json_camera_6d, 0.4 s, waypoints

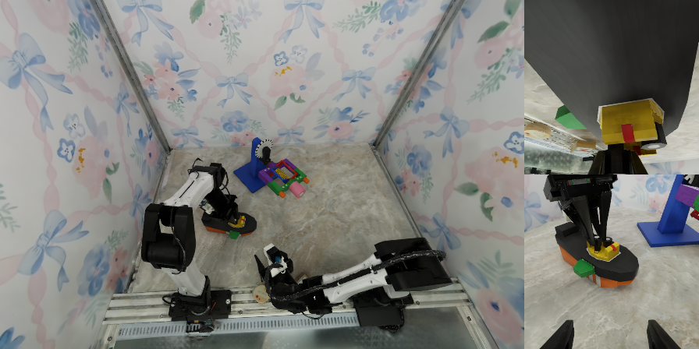R 9 265 724, -50 -49 71, 85 -41 33, 55. L -104 171 817, 39 69 61, 38 -73 57, 17. Camera 859, 1 -62 -78
{"right": {"position": [0.009, 0.265, 0.724], "rotation": [-0.129, -0.770, -0.624, 0.854, -0.407, 0.325], "gripper": 0.055}, "left": {"position": [-0.104, 0.171, 0.817], "rotation": [-0.839, -0.007, 0.545, 0.379, -0.726, 0.574], "gripper": 0.017}}

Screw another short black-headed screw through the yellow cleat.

{"right": {"position": [0.009, 0.265, 0.724], "rotation": [-0.129, -0.770, -0.624, 0.854, -0.406, 0.325], "gripper": 0.056}, "left": {"position": [-0.104, 0.174, 0.821], "rotation": [-0.839, -0.006, 0.545, 0.376, -0.730, 0.570], "gripper": 0.013}}
